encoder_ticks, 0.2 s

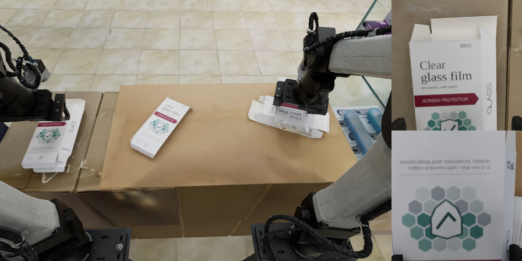R joints -8 93 57 -34 4 9, 344 -301 59, 32 -11 -94, -30 -95 1, 86. L joints 27 87 57 -42 9 26, 300 363 88, 34 -1 -94, -1 -100 0, 93. Camera -82 4 550, 58 -3 -82, -4 -100 2
1956,3111,2692,1664,2091,2147,86,2357,3040,2700,1567,2152,2345,93

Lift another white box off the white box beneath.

1972,3047,2720,1575,2065,2075,82,2295,3011,2667,1579,2143,2305,94
